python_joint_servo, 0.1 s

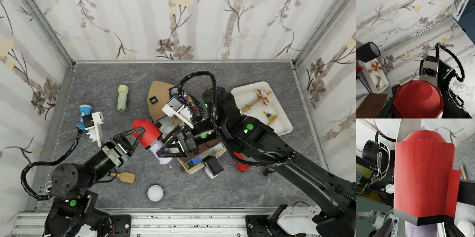R joints 44 86 80 -21 -59 26, 184 76 316, -29 92 -25, 64 -1 -77, 62. L joints -19 34 28 21 30 -72, 222 135 344, 62 -76 19, -46 -16 87, 56. Camera 2 36 858, 45 0 -89, 0 -100 0
right.servo_j([0.774, 1.498, 1.392, -0.364, -1.033, 0.446])
right.gripper.move(0.062)
left.servo_j([-0.335, 0.594, 0.486, 0.363, 0.530, -1.255])
left.gripper.move(0.056)

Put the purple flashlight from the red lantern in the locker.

right.servo_j([0.777, 1.500, 1.375, -0.340, -1.025, 0.461])
right.gripper.move(0.063)
left.gripper.move(0.016)
